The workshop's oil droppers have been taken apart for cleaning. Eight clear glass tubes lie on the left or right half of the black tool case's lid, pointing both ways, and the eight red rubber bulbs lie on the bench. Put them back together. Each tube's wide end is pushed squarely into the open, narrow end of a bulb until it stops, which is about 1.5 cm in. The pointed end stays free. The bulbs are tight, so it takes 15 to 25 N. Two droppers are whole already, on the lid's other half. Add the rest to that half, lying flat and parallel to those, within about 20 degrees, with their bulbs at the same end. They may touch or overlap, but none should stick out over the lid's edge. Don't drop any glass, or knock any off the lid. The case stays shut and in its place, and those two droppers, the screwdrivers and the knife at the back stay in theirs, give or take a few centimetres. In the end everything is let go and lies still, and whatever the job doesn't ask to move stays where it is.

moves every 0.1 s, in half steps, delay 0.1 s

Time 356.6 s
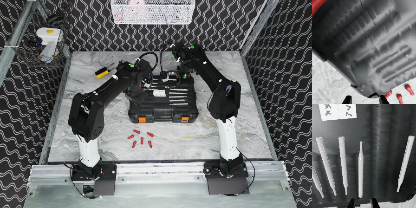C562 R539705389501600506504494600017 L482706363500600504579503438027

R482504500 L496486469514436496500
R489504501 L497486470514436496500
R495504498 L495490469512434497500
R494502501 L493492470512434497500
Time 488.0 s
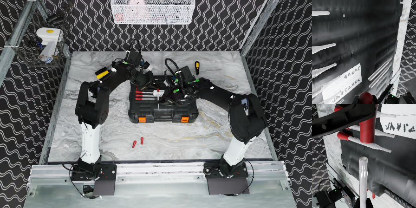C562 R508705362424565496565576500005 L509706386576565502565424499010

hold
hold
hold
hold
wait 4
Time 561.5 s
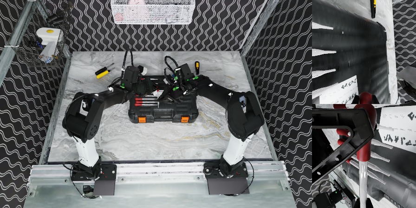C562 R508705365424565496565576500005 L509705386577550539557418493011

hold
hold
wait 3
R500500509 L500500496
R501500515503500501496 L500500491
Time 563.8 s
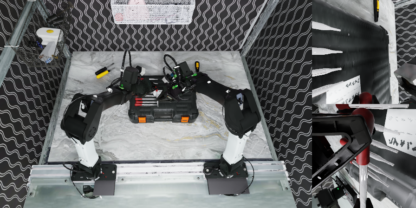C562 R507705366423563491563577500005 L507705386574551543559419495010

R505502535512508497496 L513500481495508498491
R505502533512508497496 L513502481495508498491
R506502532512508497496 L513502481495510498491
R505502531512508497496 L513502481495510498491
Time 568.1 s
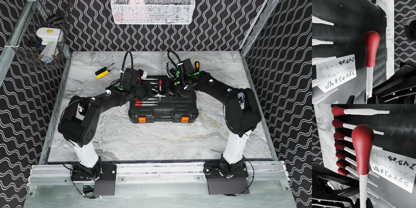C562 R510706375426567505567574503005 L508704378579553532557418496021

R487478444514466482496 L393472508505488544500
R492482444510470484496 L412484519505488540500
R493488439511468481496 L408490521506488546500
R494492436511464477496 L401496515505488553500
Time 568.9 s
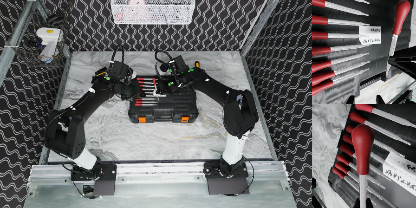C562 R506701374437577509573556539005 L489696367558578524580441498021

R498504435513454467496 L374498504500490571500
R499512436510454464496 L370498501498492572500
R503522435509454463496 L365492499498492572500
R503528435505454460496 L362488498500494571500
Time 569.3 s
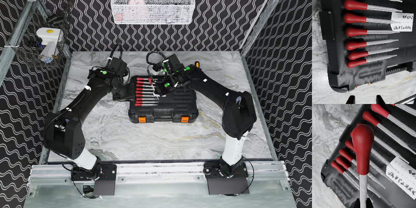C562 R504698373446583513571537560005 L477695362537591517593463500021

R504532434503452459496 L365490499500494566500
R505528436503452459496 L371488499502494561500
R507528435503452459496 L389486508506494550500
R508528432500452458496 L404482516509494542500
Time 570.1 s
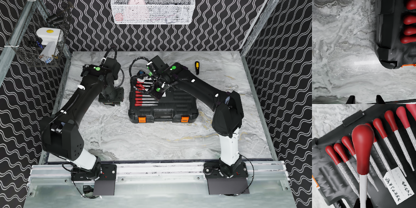C562 R501699370466593517550502586005 L460694354509599509600491499021

R513528430491450453496 L453486542516494519500
R514528431491450453496 L456486543516494519500
R517530428490450451496 L461488538515494517500
R516528426488450450496 L472496529510496517500
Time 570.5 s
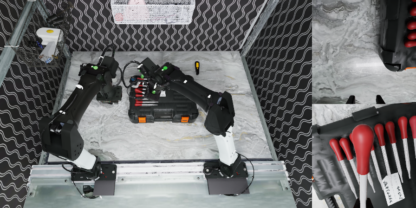C562 R498699369478596520531488594005 L458693356507599511600493500021

R516534426484458457496 L480504518506498513500
R518538430482466462496 L486504513502498510500
R524542429479474465496 L493506508
R523534436478480473496 L496504506
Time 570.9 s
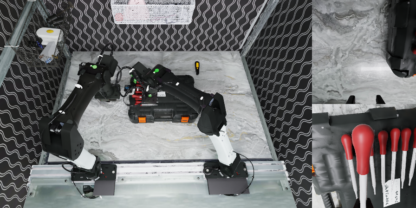C562 R496701366488597521511481597005 L454692358501599515600499501021

R520532440477486475496 L498504501
R521532441476490478496 L502500499
R522534443475492479496
R521538441472492478496
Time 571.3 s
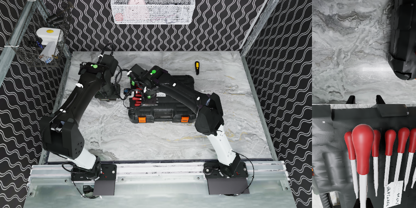C562 R496704366494598520506480598005 L454692359499599515600501501021

R519530442474492481496
R520524440476492482496
R522518439476492482496
R522516439477494484496
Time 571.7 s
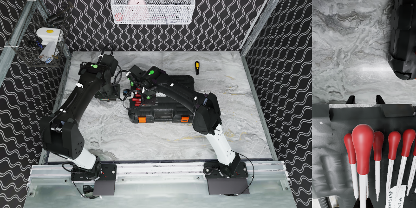C562 R496706366495598519505481598005 L454692359499599515600501501021

R522516439477494484496
R520518440477494484496
R523516445478494486496
R522514457481496487496
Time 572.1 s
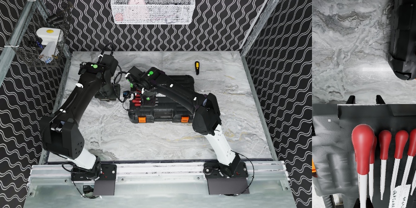C562 R496706364497598518503483598005 L454692359499599515600501501021

R523514469484498490496
R519512480489500490496
R512508488493500494496
R506504495
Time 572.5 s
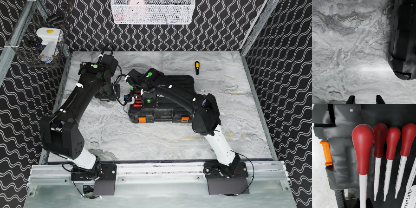C562 R498708359501600510501490600005 L454692359499599515600501501021

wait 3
R499498503
R499498503
R499496503
R500496504
R499496503
R499496503
R499496503
R498506501
R499514498
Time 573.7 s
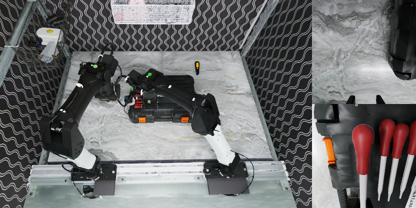C562 R499708358502600508501492600005 L454692359499599515600501501021

R500520500
R495516504
R491504509505500506496
R490500511505500506496
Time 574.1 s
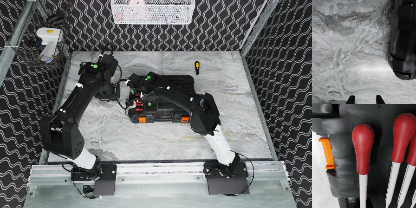C562 R500714357505600506501494600005 L454692359499599515600501501021

R492496515505500506496
R492498517504500505496
R496500515
R496502515
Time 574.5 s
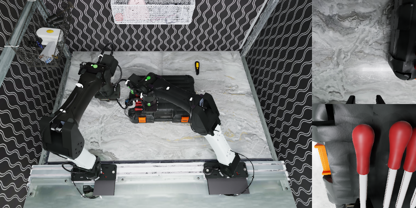C562 R499715358503600508500492600005 L454692359499599515600501501021

R496504515
R497506512
R495506509
R494506507
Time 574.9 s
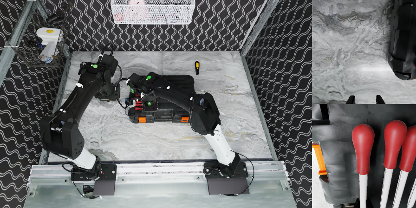C562 R499714359503600508500492600005 L454692359499599515600501501021

R496506506
R498506505
R498506505
R498506505
R500506504
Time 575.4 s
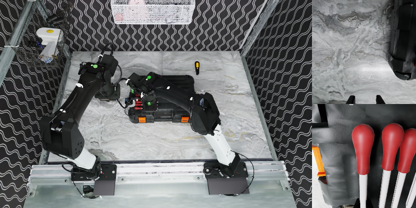C562 R499715359502600509500491600005 L454692359499599515600501501021

R500504504
hold
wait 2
R499500503503500501514
R499498503503502501509
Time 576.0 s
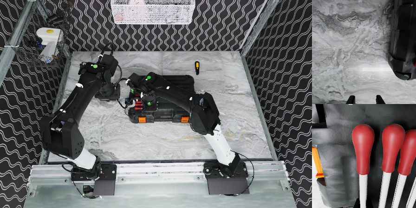C562 R499715360502600509500491600006 L454692359499599515600501501021

R501496502500502500506
R502494499
R504476494
R507458490
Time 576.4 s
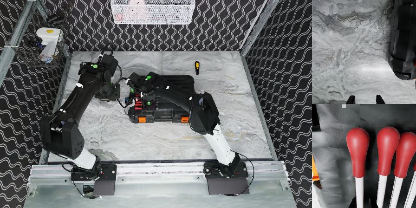C562 R498715360501600509500491600014 L454692359499599515600501501021

R522434485499504498500
R538418482497510499500
R565422483496518500526
R586422486496526502526
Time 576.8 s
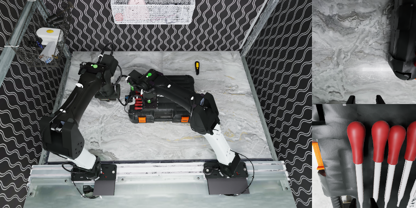C562 R500711361503600508502492600019 L454692359499599515600501501021

R597420485498532505515
R597430485497536508500
R592444484497538508500
R578458483495534509500
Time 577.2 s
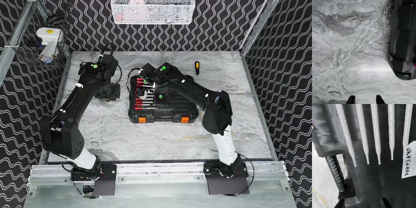C562 R515703361504600506518493598039 L454692359499599515600501501021

R575462487495536509500
R576462489498536510500
R567462488498534510500
R570458489500534509500
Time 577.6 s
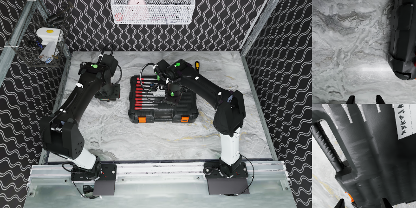C562 R527702361505600502534496594039 L454692359499599515600501501021

R572458488500536509500
R569464483497532508500
R574464483497532508500
R568466481497528508500
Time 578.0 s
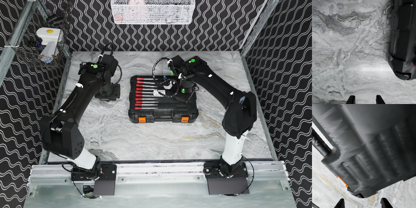C562 R540699363504600501553497585039 L454692359499599515600501501021

R565468478496524506500
R544470477498516505500
R533472476498512505500
R530474475497510504500
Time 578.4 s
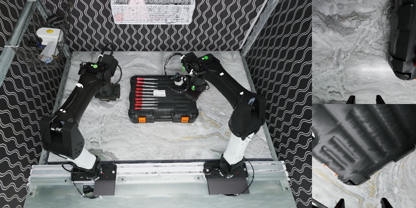C562 R551697364503600499564499577039 L454692359499599515600501501021

R530474475497510504500
R528474476499510503500
R526474475500508504500
R515476475500504504500
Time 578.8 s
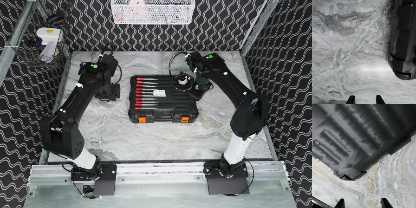C562 R554697364503600498567499574039 L454692359499599515600501501021

R515476475
R515476475500504504500
R518476476
R518474476
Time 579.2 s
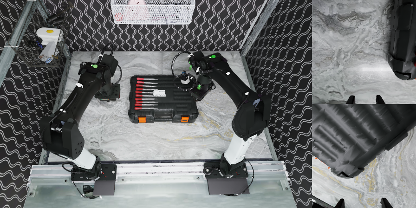C562 R557696364502600498569500572039 L454692359499599515600501501021

R510476475
R506478475
R502478475
R502478475
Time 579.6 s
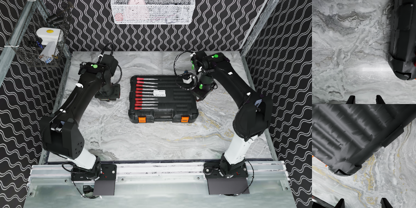C562 R559696364502600498570500571039 L454692359499599515600501501021

R502478475
R502478475
R501480479
R500488487
R498498492
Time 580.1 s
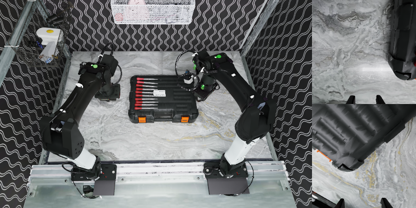C562 R559693362501600499570500572039 L454692359499599515600501501021

R498504496
R498504501
hold
hold
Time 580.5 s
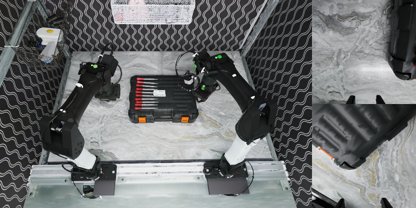C562 R559693361500600498570501572039 L454692359499599515600501501021

hold
hold
hold
hold
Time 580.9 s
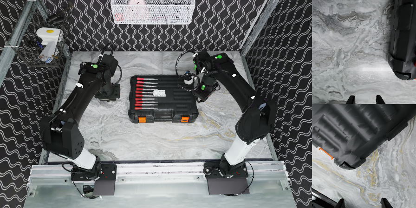C562 R559693361500600498570501572039 L454692359499599515600501501021

hold
hold
hold
hold
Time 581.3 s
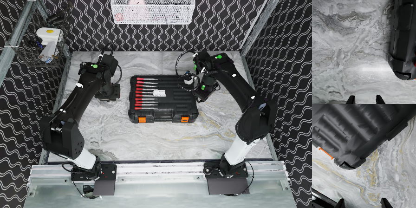C562 R559693361500600498570501572039 L454692359499599515600501501021

hold
hold
hold
hold
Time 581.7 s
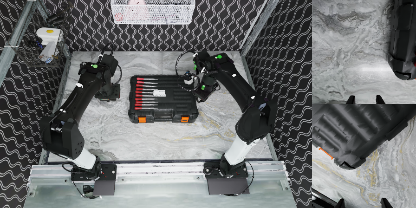C562 R559693361500600498570501572039 L454692359499599515600501501021

done
